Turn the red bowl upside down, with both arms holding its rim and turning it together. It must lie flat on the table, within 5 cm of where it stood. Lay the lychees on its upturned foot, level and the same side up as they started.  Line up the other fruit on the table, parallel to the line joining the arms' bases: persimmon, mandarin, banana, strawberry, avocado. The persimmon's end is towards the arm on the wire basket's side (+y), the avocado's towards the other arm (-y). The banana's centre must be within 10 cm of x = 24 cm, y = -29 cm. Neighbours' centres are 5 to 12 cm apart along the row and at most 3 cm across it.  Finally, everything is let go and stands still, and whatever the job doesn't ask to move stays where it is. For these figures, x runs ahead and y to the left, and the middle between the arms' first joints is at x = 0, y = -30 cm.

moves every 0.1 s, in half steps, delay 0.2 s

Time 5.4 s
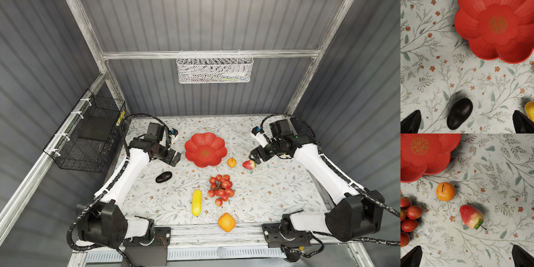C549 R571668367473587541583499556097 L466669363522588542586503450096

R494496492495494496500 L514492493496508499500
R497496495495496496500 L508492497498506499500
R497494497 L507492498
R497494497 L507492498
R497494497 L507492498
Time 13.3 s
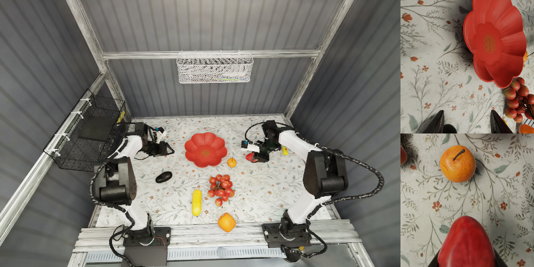C549 R572692374468594509522498598043 L461683376560575526580444476047

R505484497
R506484500
R502484501
R500486503
R499490504
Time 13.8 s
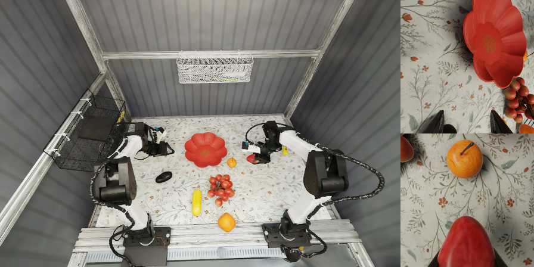C549 R573692372468595507522500598044 L461683376560575526580444476047

R499496504
R499498504
hold
hold
hold
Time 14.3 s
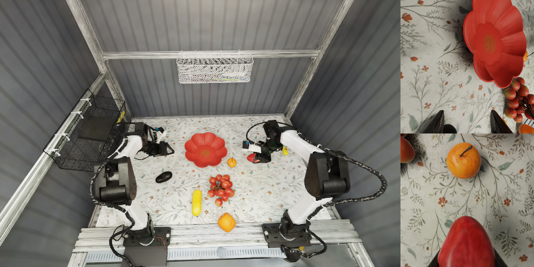C549 R573690372468594508521499598044 L461683376560575526580444476047

hold
R500502482499512502500
R503502463499524502500
R506506439499538502500
R508506427499548502500
R509512428500554500500
R511518433498558499500
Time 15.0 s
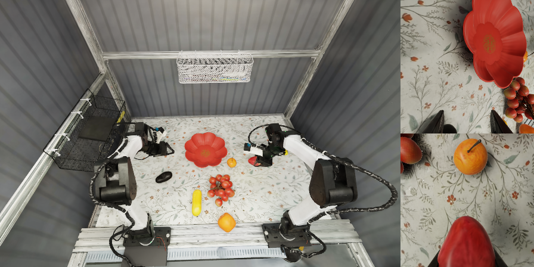C549 R574690365468594511532499595044 L461683376560575526580445476047

R508538436498558499500
R509554438497556500500
R507548461498542499500
R505560486500530497500
R500572506504520498500
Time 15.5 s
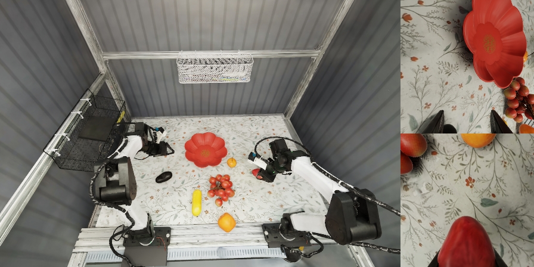C549 R577695347473594520562501579044 L461683376560575526580445476047

R500574506501514498500
R498566509501510498500
R491552519506506500500
R493540518507504498500
R495532509
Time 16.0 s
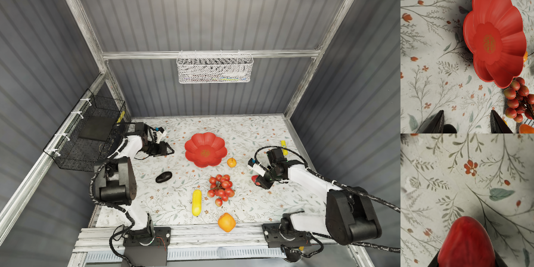C549 R577705347475595521568502574044 L461683376560575526580445476047

R498520506504502498529
R499518502503502497529
R500518497500502497517
R501518493
R508490485
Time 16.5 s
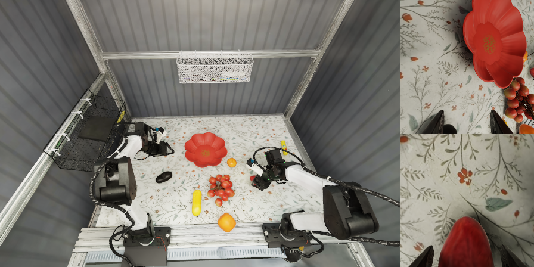C549 R576707350475594524568499573072 L461683376560575526580445476047

R517462478
R497430495498506499500
R476408519498512499500
R453428541498516499500
R443462544494520498500
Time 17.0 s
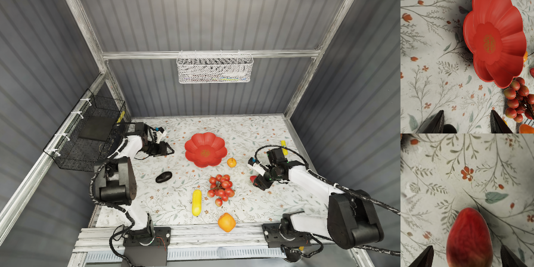C549 R576700349475593525569499572072 L461683376560575526580445476047

R445494539490524496500
R464502532490524496500
R462496544497524497500
R457494553501524498500
R447496555501522498500
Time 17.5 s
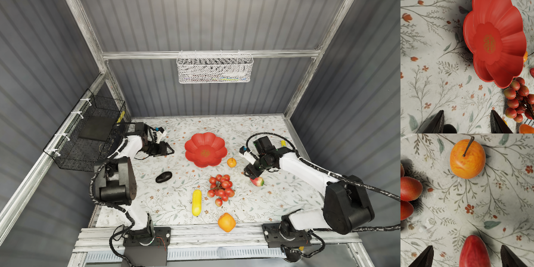C549 R565693357477594525574500567072 L461683376560575526580445476047

R451498553503520500500
R461496548504520501505
R468494543506518500505
R473494537506514500500
R474496533506512500500
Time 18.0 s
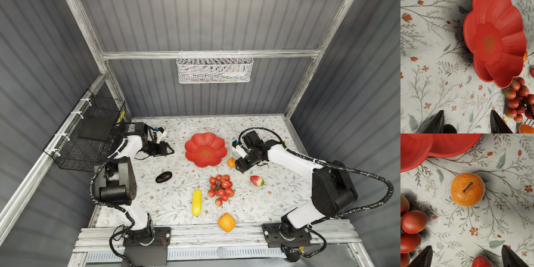C549 R555693365480595526581501559076 L461683376560575526580445476047

R481498528504510498500
R480500525504508498500
R480498525504508498500
R482500524503506500500
R483500522503506500500
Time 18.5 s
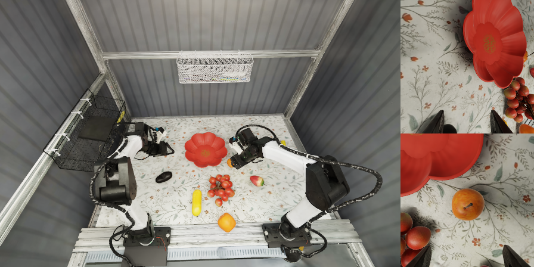C549 R552692369481594527583501555076 L461683376560575526580445476047

R488500516503504500500
R492502512
R494500510
R494500510
R494500510
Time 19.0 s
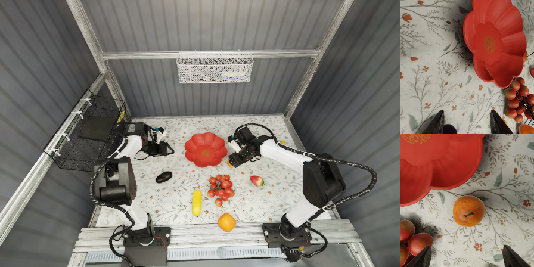C549 R550692371481594527584502553076 L461683376560575526580445476047

R494500510
R495502509
R498500506
R498500506
R497498503
hold
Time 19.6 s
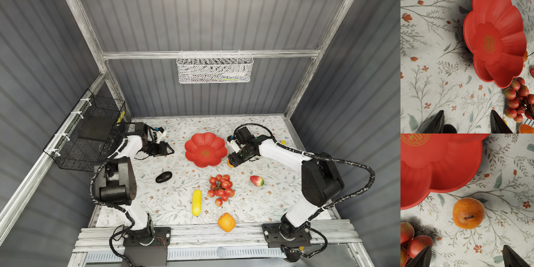C549 R550692371482594528585501553076 L461683376560575526580445476047

hold
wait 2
R496528507
R491558516
R492558515
R494572510
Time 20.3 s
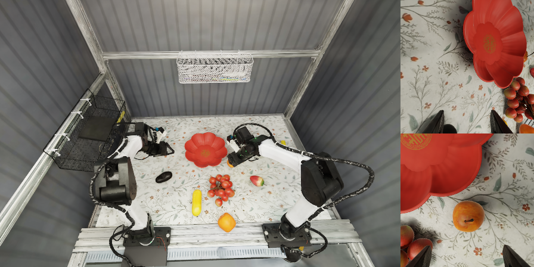C549 R548694374481594530585500553076 L461683376560575526580445476047

R492576512
R495560509
R498556506
R496544505
R497532503500500500495
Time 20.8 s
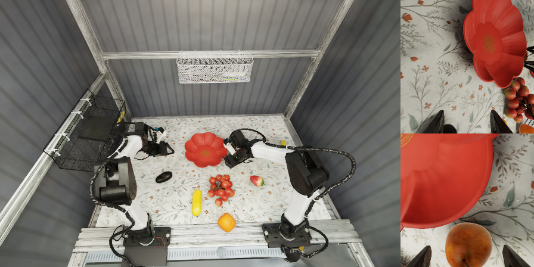C549 R547705377482594529585500553076 L461683376560575526580445476047

R502526494498500499495
R506518490498500499490
R506514487498500499490
R508514485497500497490
R508514485495500496490
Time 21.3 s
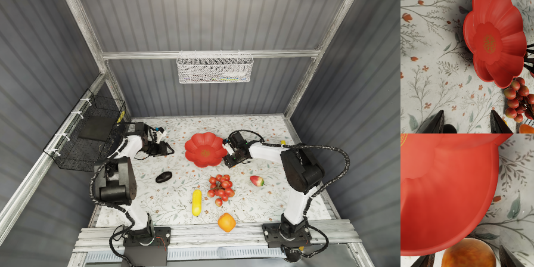C549 R545709379481593531585500553064 L461683376560575526580445476047

R506510487497500497490
R505506491498500499490
R504506493498500499490
R504502495498500499490
R503498497498500499490
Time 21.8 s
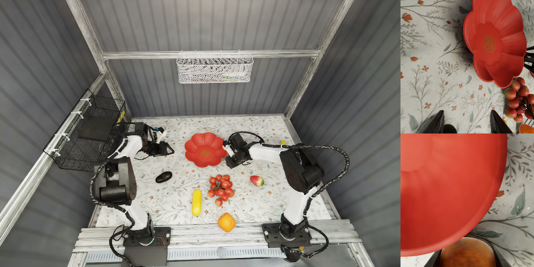C549 R546710377482594530585500553048 L461683376560575526580445476047

R501498498498500499495
R501498498498500499495
R504486495498500499495
R504472493499500502505
R506446490
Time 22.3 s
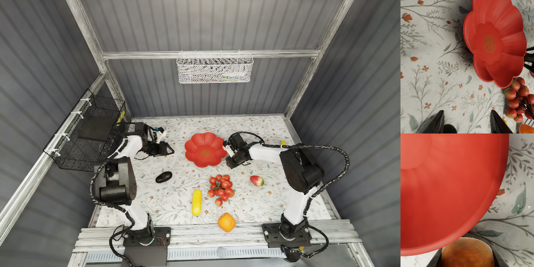C549 R546711377482594529585500553046 L461683376560575526580445476047

R508422488
R504390495
R499368502505500504500
R498396506
R501438498
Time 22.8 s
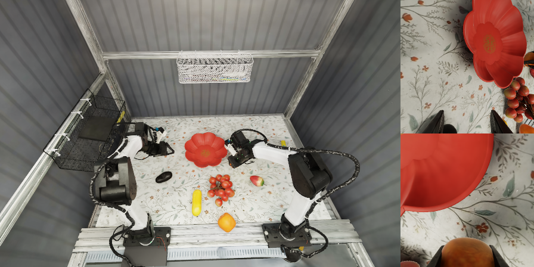C549 R548701374483595528585500553046 L461683376560575526580445476047

R505480491
R504494493
R500490500
R496488505
R496488507
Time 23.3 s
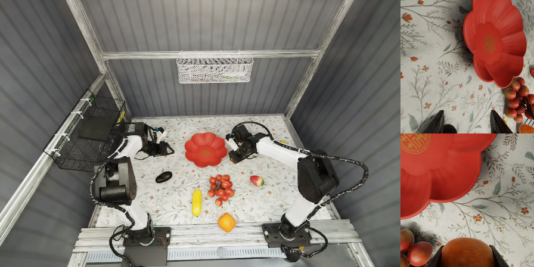C549 R548692374483595528585500553046 L461683376560575526580445476047

R496488507
R496488507
R496490507
R498492506
R499494504
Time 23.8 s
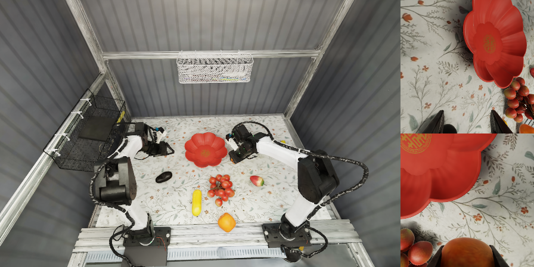C549 R548692374483595528585500553046 L461683376560575526580445476047

R500496503
R500496503
R499496502
hold
hold
hold
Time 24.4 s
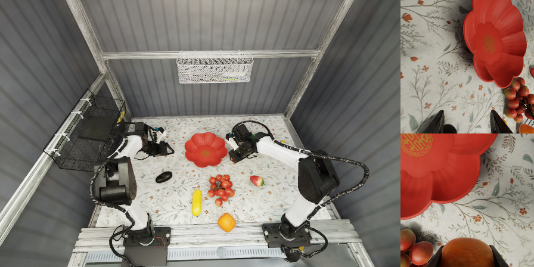C549 R548691374483594529585500553046 L461683376560575526580445476047

hold
R474500488500494500500
R447500472500488500500
R449500474500488500500
R441502467500486500500
R441506467498486499500
R434508463498486499500
R422508459498482499500
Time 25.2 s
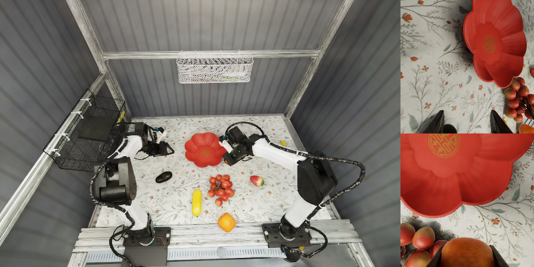C549 R538690369479594528580500560046 L461683376560575526580445476047

R423518457498482496500
R429524459495484493500
R431528458495484493500
R431528458495484493500
R435528456495484490500
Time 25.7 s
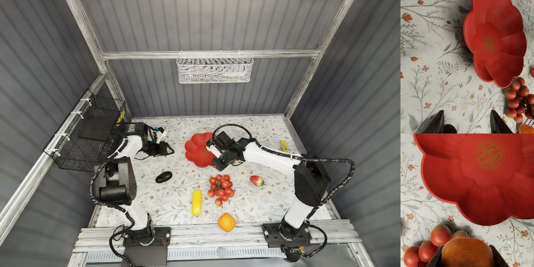C549 R521687361472592526571501571046 L461683376560575526580445476047

R432530456495484490500
R433532455495484490500
R436536455495484490500
R437540453496484489500
R436544455496484489500
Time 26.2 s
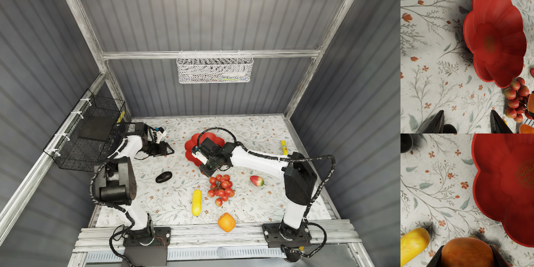C549 R504687353468592523561501579046 L461683376560575526580445476047

R437546456496484489500
R440558459496484489500
R442568460496484489500
R454570465496486489500
R466588475498490490500
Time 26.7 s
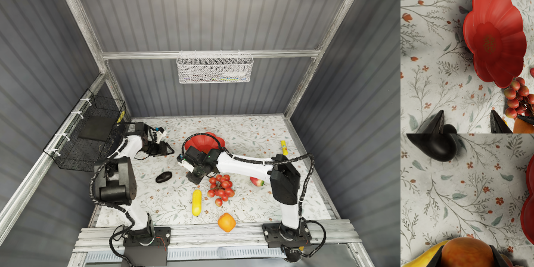C549 R491690345466592519552501585046 L461683376560575526580445476047

R476600487499494492500
R487584497500496494500
R496582499498498493500
R503576497499498492500
R504568495499498492500
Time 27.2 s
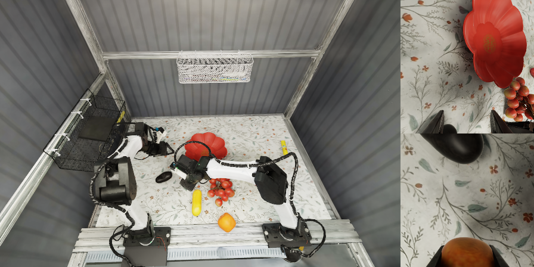C549 R484700342467593517548501588046 L461683376560575526580445476047

R508564494498498490500
R512558492498498490524
R512554492498498490524
R515552492496498489514
R516550490498498487500
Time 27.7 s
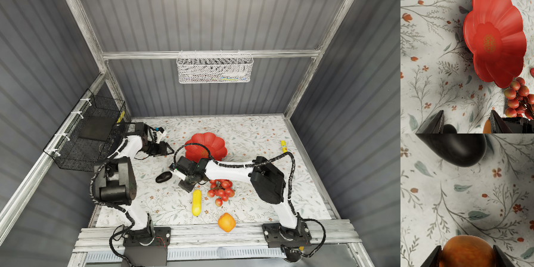C549 R482703343465592518548501588061 L461683376560575526580445476047

R526522485498498487500
R536494481498498487500
R550470488491504495500
R562442499489512504500
R554438505489512509500
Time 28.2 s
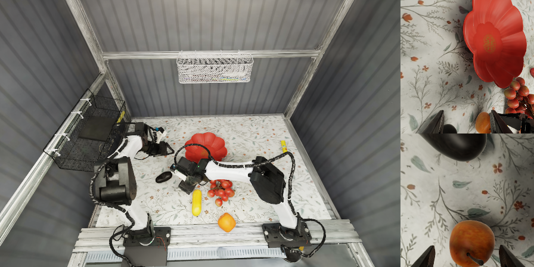C549 R485704342468593517548501588069 L461683376560575526580445476047

R557442523484522518500
R562460533479526521500
R571474538472530526495
R565470541472532532495
R555466540474532536495
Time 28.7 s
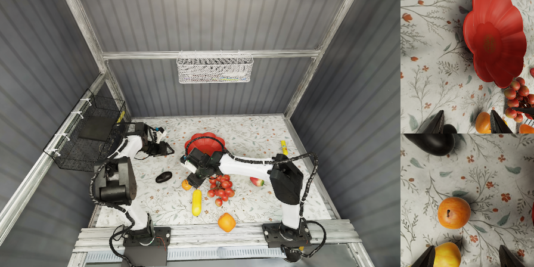C549 R497694347461591515560513579067 L461683376560575526580445476047

R548464536474532539500
R545468537473530540500
R547474538473530540500
R548480539474530541500
R548482539474530541500
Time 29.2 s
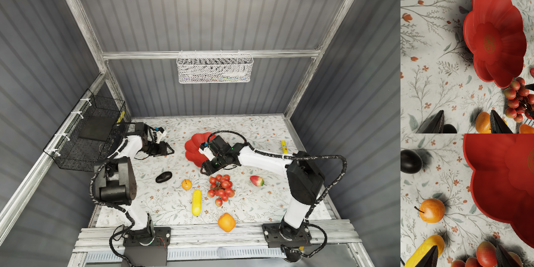C549 R511689358447584513572536559062 L461683376560575526580445476047

R547484538476530543495 L506506508497496492500
R544484541477530541495 L513514519492492485500
R544486541479528543494 L519522533487486473500
R545488542479528543500 L526524544483482464500
R548492542479528543500 L529518552486480458500
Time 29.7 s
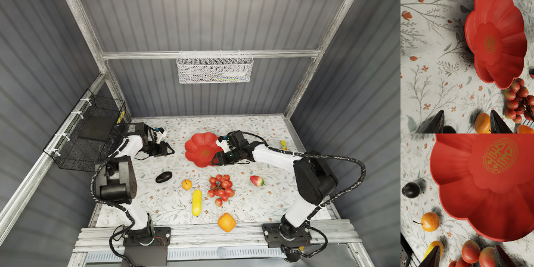C549 R524690367434574516574559532056 L462686377562574524578441481047

R547494544479530543500 L531510556487480457500
R547502544479528543500 L531506559488480455500
R545510542479528543500 L531504559488480455500
R527514526482518532500 L524498545493484465500
R523520520483514528495 L523494541495486469500
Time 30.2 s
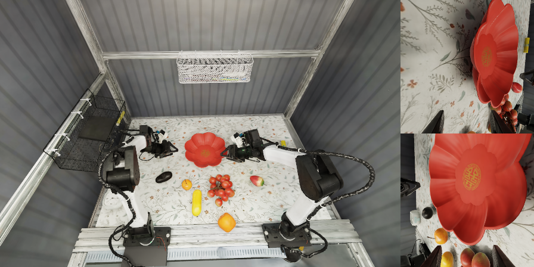C549 R536691378424559525563578507054 L466693385574562524565424499047

R520516520488512526495 L524492537495488472500
R523518520489512525500 L524500534494490473500
R524520518487512521500 L522504527493492475500
R518518513490510518500 L520502523496494478500
R513514509491506516500 L518496519497496482500
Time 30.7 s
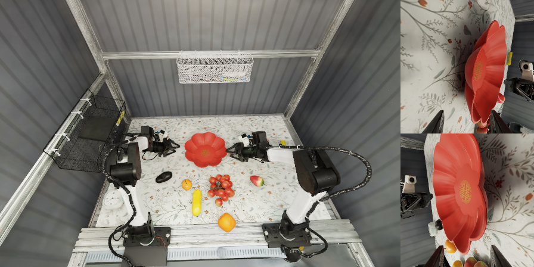C549 R542694383420551530552585493050 L468695391580553528553416510047

R512516505492504515500 L517496514499498483500
R513516503491504513500 L518500510498498485500
R511518502492504512500 L518502510498498485500
R511518502492504512500 L518504507496500486500
R511518502494504510500 L519506503496500486500
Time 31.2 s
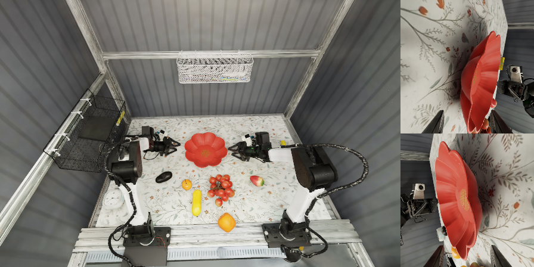C549 R544695386418547534545588487050 L469695395582548531547413513047

R508516497493502508500 L517506499496502489500
R504514493495498506500 L517502499498502490500
R502512491496496505500 L515502495498504493500
R502514491496496505500 L515504495498504493500
R502514491 L517504493498504493500
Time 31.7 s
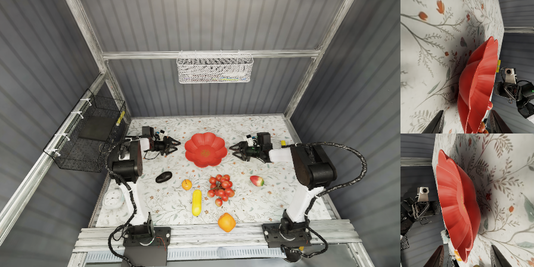C549 R545696387418545535542589485050 L469696396583546532544411515047

R502514491 L517504493498504493500
R501512493 L514504493500504494500
R500508494 L508502494
R500504497 L503502497
hold
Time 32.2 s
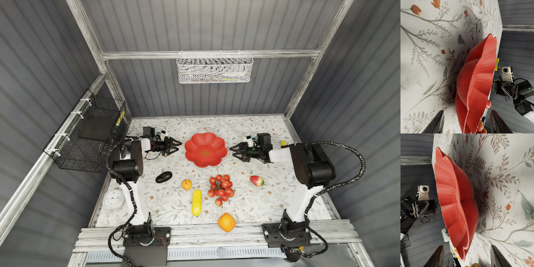C549 R546697386417544533541590483050 L471696396584544530542410514047

hold
hold
hold
R488512505 L512512505
R475522510 L526522510
R463530515 L538530514
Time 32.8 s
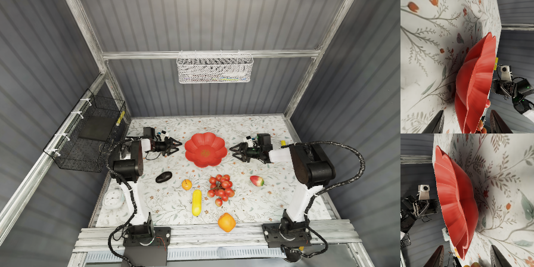C549 R546697386416544533541590484050 L471696395585543530541410514047

R452528522 L542532518
R449516528 L537526524
R453504536508506499500 L532522528503494505500
R468492536508506499500 L519514524503494505500
R474490533508506499500 L510512522503492505500
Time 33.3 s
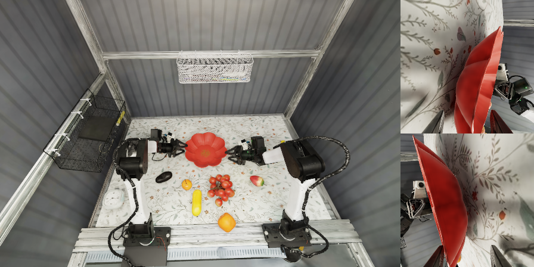C549 R540706386416545530541589481050 L480702396586542527540409515047

R478490531507506498500 L506510521503492505500
R480492525507506498495 L503508518503494505495
R486492519504504498495 L501508514503494505495
R490490518504504498494 L495506512503494505494
R491490516504504498494 L492504512503494505494
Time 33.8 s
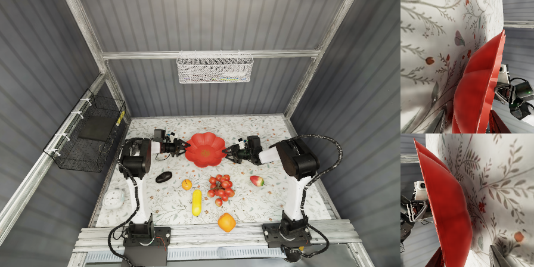C549 R536706389416544532541590483046 L483703398586542528539409514044

R491490516504504498494 L494504510502496507494
R491490516504504498494 L494504510502496507494
R494492513503502500494 L495502509502496504494
R495494509503502500494 L496500507502498504494
R499498504500502500494 L498498506502498501494
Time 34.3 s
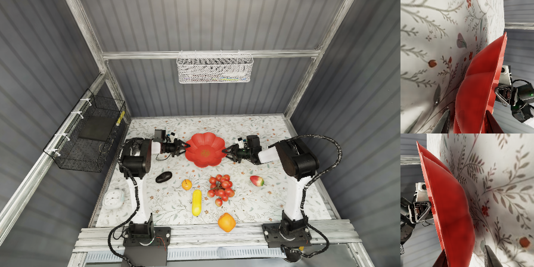C549 R535705390417544533541590483034 L483704399585543530541410515032

R500502500500500500494 L499496504502500501494
R498502499500500500494 L500496503500500500494
R498502499500500500494 L500494503500500500494
R500502497500500500494 L500496503500500500494
R503504497498500499494 L500498500500500500494
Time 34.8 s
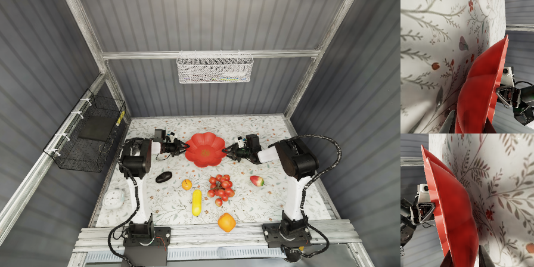C549 R535705391417544534541590484024 L483704399585544530541410515022

R503504497497500500494 L498500499500500500494
R503504497497500500495 L498500499500500500495
R503504497497500500495 L498500499498500499495
R503498497497500500507 L500492497497500500507
R503490497 L500484497
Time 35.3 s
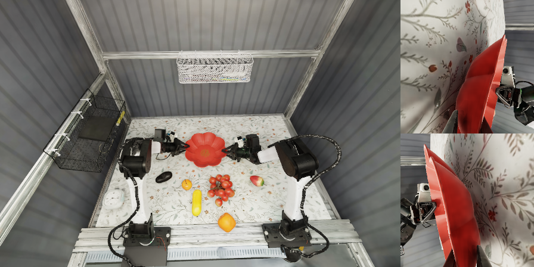C549 R534704391417543535540590485021 L483704400584544531542410513018

R503478497 L503474497
R501468496 L500464497
R501468496 L500464497
R503470497 L500466497
R503472500 L502466501
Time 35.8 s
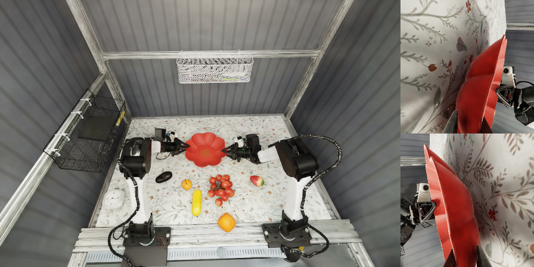C549 R535704391417544534541590483020 L483703399584545529543411515018

R502472501 L502468501
R500472500 L500468503
R499472502 L500468503
R500474503 L502468504505500497500
R499478504 L502472507507500495500
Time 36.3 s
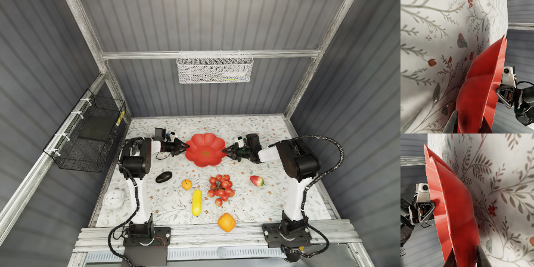C549 R535703390417545533541589482020 L483703398584546528543411517018

R499486504 L502480507505500497500
R497492503 L502488504
R499496502 L502492504
R499496502 L502492504
R499496502 L502492504
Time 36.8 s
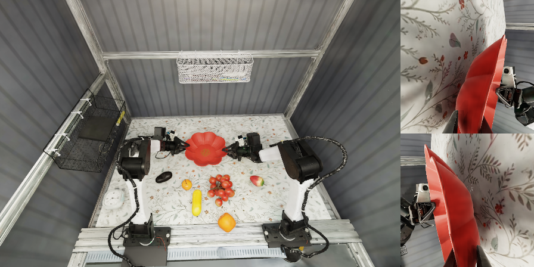C549 R535701390417544534541590483020 L483700399584546529543411516018

R497496500 L500494503
L502494501
L502494501
L502496501
L501496498
